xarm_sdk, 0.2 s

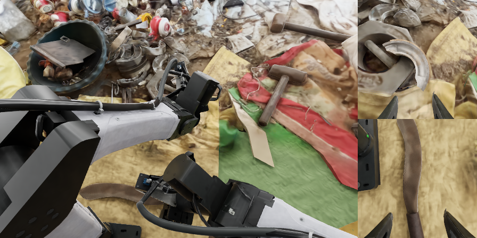R 106 54 67, 9 61 -78, 99 -15 -1, 66. L 407 10 88, 78 2 -63, 19 -96 21, 43. Camera 50 -8 570, 49 8 -87, 8 -100 -4
right.set_servo_cartesian([106.5, 54.5, 67.4, -179.6, -38.3, 81.0])
right.set_gripper_position(608)
left.set_servo_cartesian([406.7, 9.5, 87.7, 161.5, -48.5, 25.2])
left.set_gripper_position(394)

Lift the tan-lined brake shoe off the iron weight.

right.set_servo_cartesian([101.7, 57.1, 68.3, -179.4, -38.9, 82.8])
right.set_gripper_position(606)
left.set_servo_cartesian([413.6, 5.2, 98.8, 159.1, -50.0, 28.1])
left.set_gripper_position(386)
